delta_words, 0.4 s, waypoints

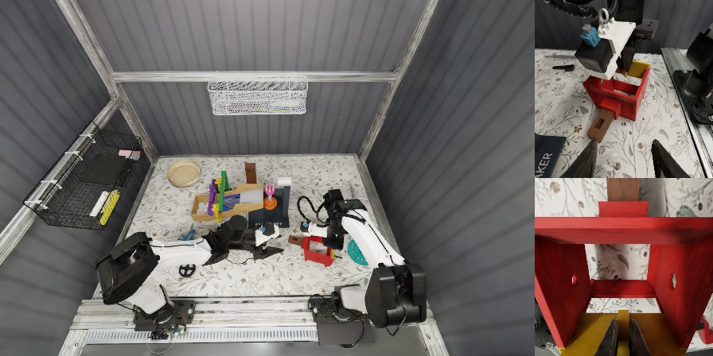R 224 791 323, -1 100 0, 28 0 96, 10. L 36 754 307, 94 34 9, 9 1 -100, 47. Camera 894, -1 78 63, 100 1 0

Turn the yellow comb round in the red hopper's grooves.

R right 1 up 18 near 1 tipaway 0 close 6 L right 0 close 1
